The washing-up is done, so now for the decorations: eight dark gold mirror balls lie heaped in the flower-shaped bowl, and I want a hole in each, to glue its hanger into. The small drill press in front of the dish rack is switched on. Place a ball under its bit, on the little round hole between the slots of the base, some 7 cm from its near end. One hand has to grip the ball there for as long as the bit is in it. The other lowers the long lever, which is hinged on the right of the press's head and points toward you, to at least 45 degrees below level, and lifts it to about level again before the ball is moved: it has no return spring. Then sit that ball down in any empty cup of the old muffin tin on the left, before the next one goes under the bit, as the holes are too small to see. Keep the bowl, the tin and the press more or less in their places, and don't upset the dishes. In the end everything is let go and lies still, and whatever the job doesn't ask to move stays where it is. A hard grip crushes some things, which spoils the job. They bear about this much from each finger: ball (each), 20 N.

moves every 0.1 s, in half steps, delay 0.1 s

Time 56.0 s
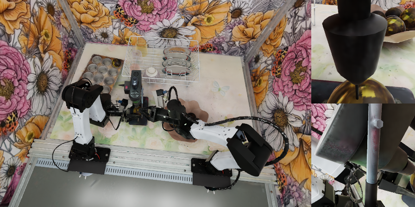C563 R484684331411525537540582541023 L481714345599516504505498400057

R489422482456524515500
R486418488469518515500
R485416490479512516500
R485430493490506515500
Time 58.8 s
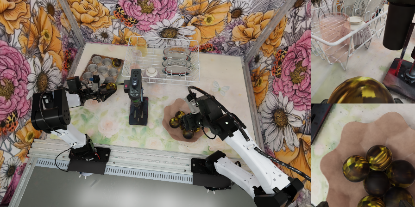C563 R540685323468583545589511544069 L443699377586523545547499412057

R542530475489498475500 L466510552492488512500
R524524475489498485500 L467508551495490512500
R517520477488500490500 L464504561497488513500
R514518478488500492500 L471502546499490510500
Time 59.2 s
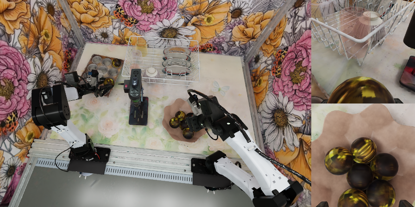C563 R545686322475585546589501546069 L439699384583529548550497414057

R514518478488502492500 L476504537498492509500
R511516481490502494500 L477506536498492509500
R509512487493502496500 L476504540499492510500
R504508493 L478502539502492510500
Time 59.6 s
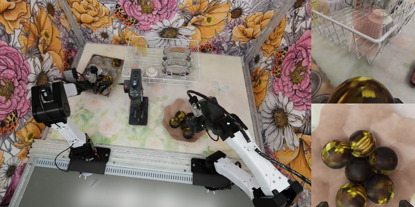C563 R547688320478588543589500545069 L437700388581532549552496415057

R500502497 L477500536502494510500
L479502534502494507500
L479500534502494507500
L480502533502494507500
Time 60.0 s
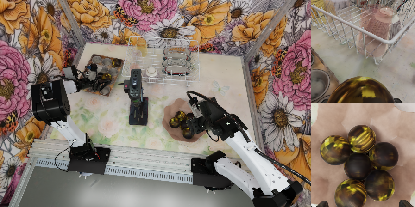C563 R547689319479588541589500545069 L435699392580533549553497415057

L481500528502494507500
L482500524504494508500
L486500520505494507500
L487500518505496507500
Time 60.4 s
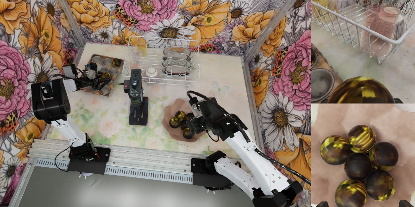C563 R547689319479588541589501545069 L434700393580535550554496416057

L487500518505496507500
L487498518505496507500
L489498517505496504500
L491500511
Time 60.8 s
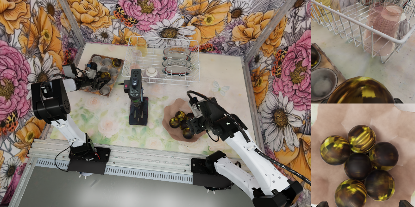C563 R547689319479588541589501545069 L433700395578536551555498417057

L495500506
L498498506
L500496506
L500496503
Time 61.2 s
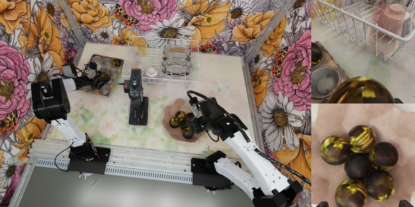C563 R547689319479588541589501545069 L433700395578536552556499417057

hold
hold
hold
hold
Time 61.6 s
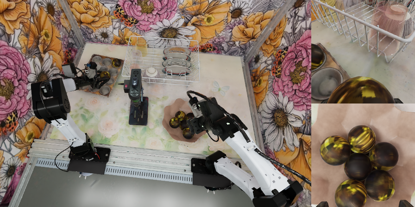C563 R547689319479588542589501545069 L433700395577536552556500417057

L497504510495498503500
L493508520490498505500
L488512542487494510500
L486518551482494511500
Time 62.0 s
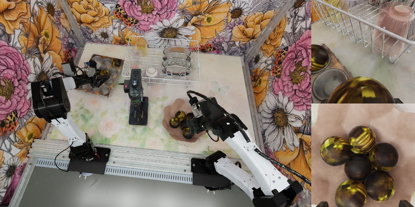C563 R547689320478588542589501545069 L431699400576537553557501418057

L482524558480492514500
L484526560479494516500
R501508498498512499500 L485526558479494516500
R503518497497526497500 L485528558479492516500
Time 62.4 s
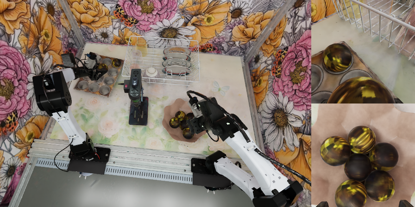C563 R547689320479588542590501544069 L427700411571544554560501420057

R499536489494540495500 L485530555479492516500
R500552482491552492500 L486532556479492516500
R501566474489556488500 L486534556479492519500
R504568474490560487500 L486538554479492519500
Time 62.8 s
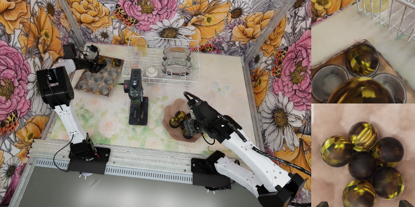C563 R544694316487590541596500530069 L423702425564554555564502423057

R505568478495560485500 L490548552479492519500
R510570482500558484500 L494556547477494517500
R516568490503548484500 L501560535479496516500
R520564496504540485500 L508560525477498515500
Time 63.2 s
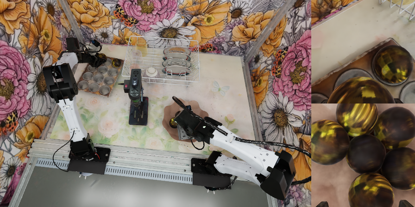C563 R541704312501593537599495510069 L421707436558561554567503426057

R524552499504528485500 L512552510480500512500
R526542501503520487500 L513540503484500510500
R524526499503512490500 L513534498486502507500
R523516498503506490500 L513528498489502507500
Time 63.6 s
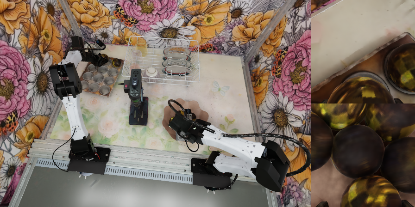C563 R542712312510593536600491497069 L422714440554568550568501426057

R521510497502504488500 L510522498493502505500
R522508495502502488500 L509518492495502503500
R524508494499502489495 L508512491493502502511
R524508494499502489495 L508512491493502502511
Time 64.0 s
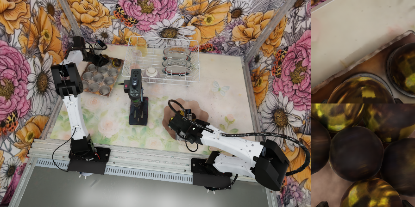C563 R542712312510592537599491495068 L422715441553569550568501426058

R521508494499502489495 L508512491493502502508
R516506493499500492495 L508512491
R512504495498500493495 L508512491
R508502496498500496495 L505508494
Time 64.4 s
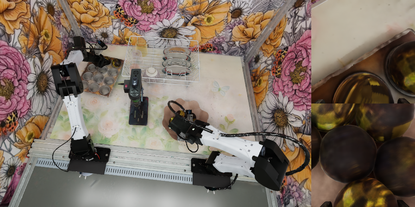C563 R544713312514592537599487495061 L423716440553570548567500426067

R504500498498500499495 L503504497
R501500498500500500495
hold
hold
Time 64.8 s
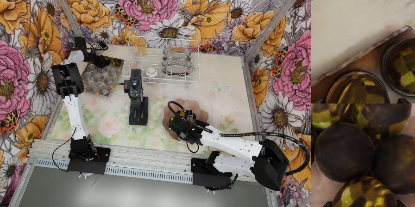C563 R545713312515592537599486495057 L423717439553571547567499426067

hold
R497492500503498500500 L498486493501502498500
R496486502507496501500 L498476487500506497500
R488472505513494503500 L490456478499510492500
R482460509519492506500 L488436471502514488500
R473446514525488508500 L480418468504516483500
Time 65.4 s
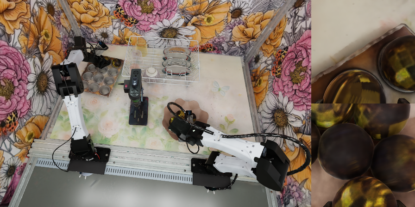C563 R544711311514591540599486497057 L423716438554571545565499424067

R465434520529486512500 L471408463507518480500
R455422525532486514500 L469396466511518478500
R453418528534486516500 L472392465514518478500
R459428523530488515500 L489418470510514482500
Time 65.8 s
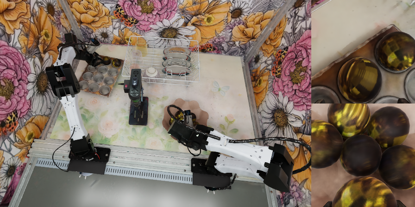C563 R540704312507586551599490504057 L417706435560567543560497420067

R470444519524492512500 L504444474504510485500
R474454518518494510500 L514460480502508488500
R474458518516494509500 L516460487503506490500
R473456516515494510500 L513460490506504492500
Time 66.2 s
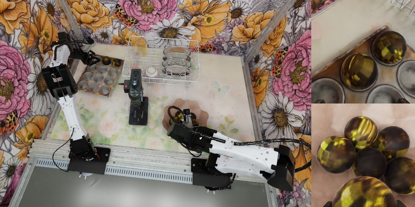C563 R538699313502581559599492507057 L414702433564565542558496419067

R471456515515492510500 L512464492506504492500
R471456515514494512500 L509466492505504494500
R474462515512494510500 L507470495505502494500
R477468512509496511500 L504478495
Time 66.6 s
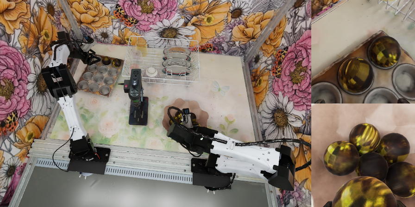C563 R537697314500579562599492509057 L415700432566562542556495418067

R480470512509496511500 L501488498
R478472510509498511500
R480472512509498511500 L498508499
R478474510508498509500 L497510500
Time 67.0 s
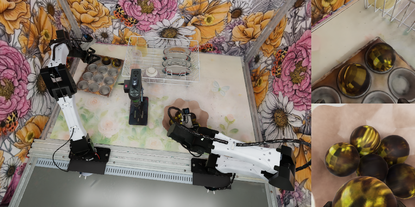C563 R536696314500578562599492510057 L416696432567560542556496417067

R481476510508498509500 L499508502
R485482508505498507500 L497502503
R493492505 L497502503
R496498502 L497502503
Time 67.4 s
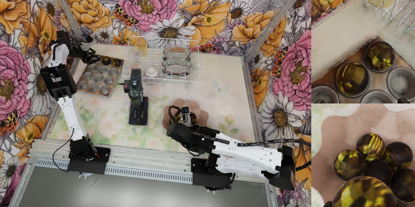C563 R534694315496576565599496511057 L416697431568561542556495417067

L499502504
L499502502
L499502502
R482496509506502508500 L506504490502504501514
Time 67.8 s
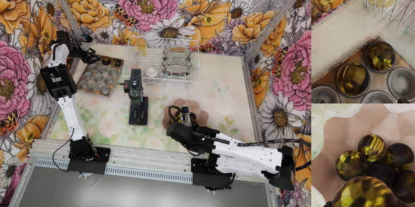C563 R534693316496576565599496511057 L416697431567561542556495417067

R464494517514502514500 L512504476502508501514
R438494526522500521500 L523506454500514497507
R424498530526500525500 L532496441503518497500
R416506531528502526500 L538490430507520495500
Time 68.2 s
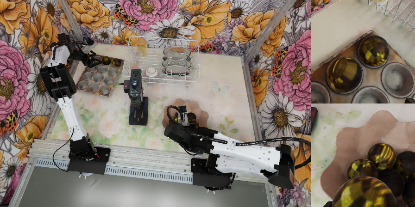C563 R528692318490571570599501512057 L417700427569561539554492416081

R417510529528502526500 L542488426508522494500
R417512529529502527500 L544490427509522492500
R417510529529504527500 L544494430509522492500
R416510528528504529500 L544500427508520491500
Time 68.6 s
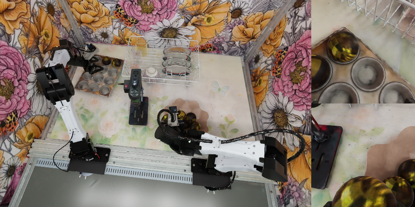C563 R515693322482559578598510514057 L423700415573560533547491412081

R417510527528502529500 L545500425508520491500
R420512526526502528500 L545500425509520489500
R421516525526500525500 L544498427510518488500
R421520528525498524500 L545500425510518488500
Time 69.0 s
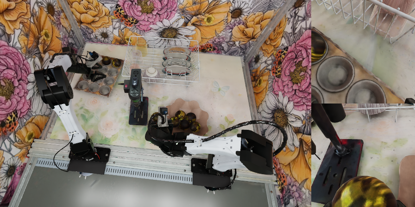C563 R502696326477547585597519516057 L429702402578557527539490408081

R424524527525496524500 L544502424510516488500
R434530531524494521500 L544502424512516486500
R444534531523492519500 L542502426512516486500
R455538535521488512500 L542502426512516486500
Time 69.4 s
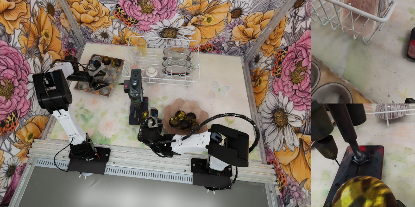C563 R489704331471535589595524521057 L435703388583551523532491406081

R462538539522486508500 L542502426512514486500
R468536541521482500500 L544502424510514485500
R470536535518476494500 L544502424510514485500
R470524529516474490500 L542502426511514483500
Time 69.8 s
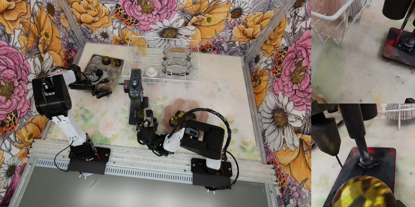C563 R485711337469528591594520526057 L440704378586547520526494404081

R468518528514472486500 L542504423511512483500
R466510521514474486500 L542504423511512483500
R465506520512476486500 L541504424510512485500
R467504514509480492500 L541504424510512485500
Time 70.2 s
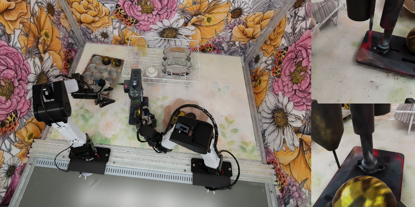C563 R483715342464525590593509535057 L446706365589542518521497402081

R474508509505482494500 L538504427507512485500
R482508506503486497500 L528502445506508487500
R487508500501488498500 L525500455503508487500
R490508499500492500500 L521502460502506488500
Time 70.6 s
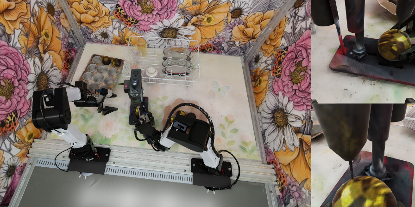C563 R480715344461524589592503540057 L451707355592537515516501401081

R491508498499492502500 L521502457499506489500
R493508499497492503500 L519502459499506489500
R494508498497492503500 L516500469499506492500
R496508499497494503500 L513500472498504490500
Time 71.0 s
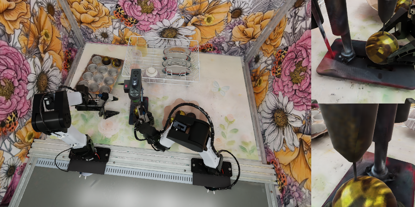C563 R479715344459524588591503541057 L453707350593535514514502401081

R497506497 L512500473496504492500
R500506497 L513502472496504492500
R503506497 L513502472496504492500
R504506498 L515502470496504492500
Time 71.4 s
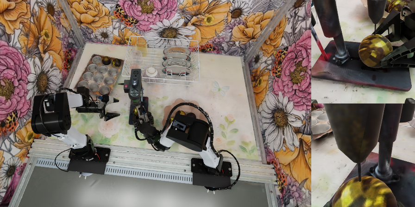C563 R478716344457524587590504543057 L455707347593533513513504401081

R504506498 L511500475495504490500
R506506500 L508498481494504492500
R506506500 L506498487492502494500
R504506498 L506500487492502494500
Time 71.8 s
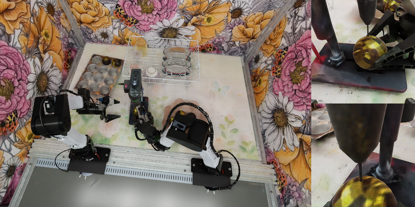C563 R478716344457524587590504544057 L455708345594532513512505401081

R504506498 L505500488492502494500
R504506498 L505500488492502494500
R504506498 L505502488492502494500
R503506500 L503502490493500496500
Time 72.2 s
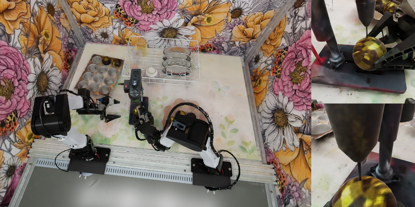C563 R478716344457523587590505544057 L456707345594531512511505401081

R503506500 L504502493494500498500
R503506500 L502502494
R503504500
R503504500
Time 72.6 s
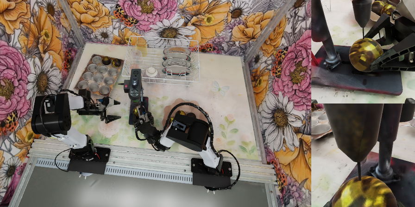C563 R478716344457523587590505544057 L456707344595530511511503401081

R503504500
R503504500
R503504500
R503504500
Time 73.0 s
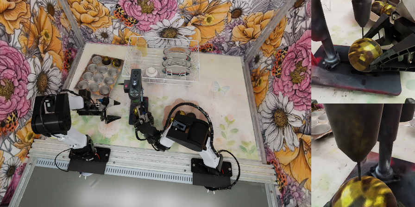C563 R478716344457523587590505543057 L456708344595530511511502401081

R503504500500500497527
R503504500500500497527
R500498500501500498516
R495484503503500505500
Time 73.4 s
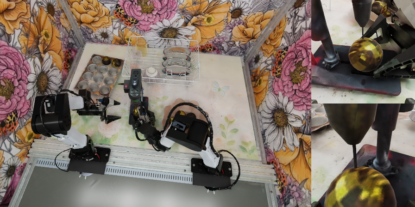C563 R480719343458527586590502543083 L456708344595530511511502401081

R493480505505500507500
R492480504505500507500
R498476493500504516500 L506502508504500498500
R507474482495506525500 L513502516507500495500
R515466460489506535500 L525506516508502491500
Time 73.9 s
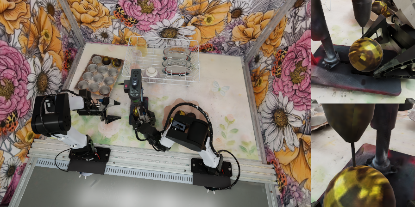C563 R480719343458527587590503543083 L457708344595530511511502401081

R521456442482506543500 L531506519508502488500
R508438428477500549495 L535508517506502487500
R500432429473496550495 L537506518506502487500
R498438435468490547500 L537500521506504487500
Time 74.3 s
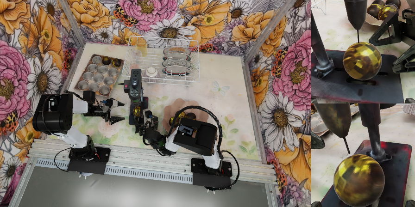C563 R483713335455526585589522540080 L462710343596525509509502400081

R495448438465482541500 L539494525508504488500
R488450440463474534500 L539492528508502491500
R482448438463470531500 L542492528506500492500
R477442438460466529500 L545492528505498494500
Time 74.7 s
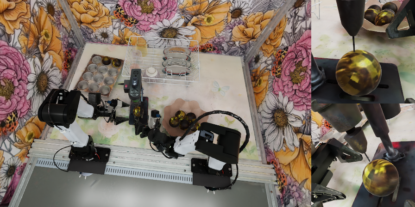C563 R483702328444526579578548540079 L469712343598520504505499400081

R475442440458462527500 L546494529507496495500
R476440451457462526500 L544498529510492498500
R471434463457462526500 L539500531511490499500
R475428484457464529500 L531500532511488499500
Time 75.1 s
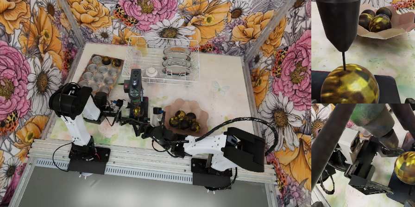C563 R481691322429528565563566540079 L476713341599517499500495400081

R478426495457462532500 L527498533511486499500
R484450491468470522500 L517496533511486499500
R488460495473474519500 L511498530511486499495
R490464497477476517500 L508500528511488499495
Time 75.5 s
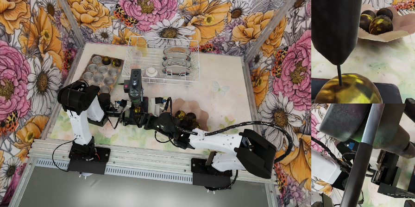C563 R480683325420528553550580533079 L480714342599516499500494400080

R494456508480480520500 L508504525510490501495
R495450512486484520500 L507504522510490501495
R490454499490484518500 L506502524510490501495
R490462497493486515495 L503502524510490501495
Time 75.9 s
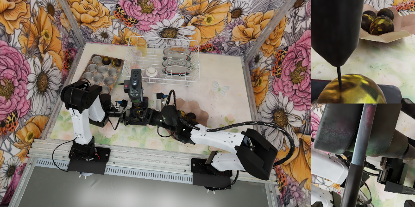C563 R481681328416529546544586526079 L481715342599516499500493400073

R493468499495488512495 L502500525512488502500
R495470506497492510495 L502498525512488502500
R495472509497492510495 L502498525512490502500
R494472510497492510495 L501498524510490501500
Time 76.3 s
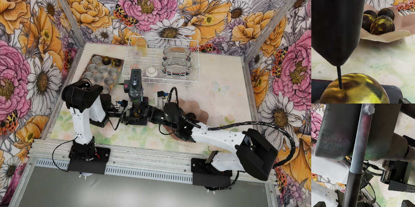C563 R482681329414528543541588523073 L481715342599516500501494400069

R494474508497492510495 L500498521509492502500
R490472502499492510495 L501498517507494501495
R487470497502492510495 L501500511504496501495
R485470496504492508495 L500498506503498500495
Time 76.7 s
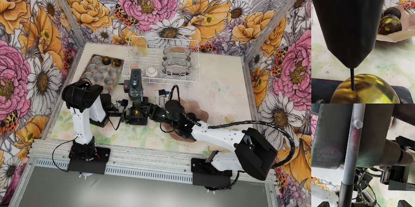C563 R483681331414528543540589521066 L481715344599516504504497400066

R487470497504494508495 L500500503501500498495
R487470497505494507495 L500500500500500500495
R488472498505496507495 L500500500500500500495
R491480498503496505495 L500500497500500500495
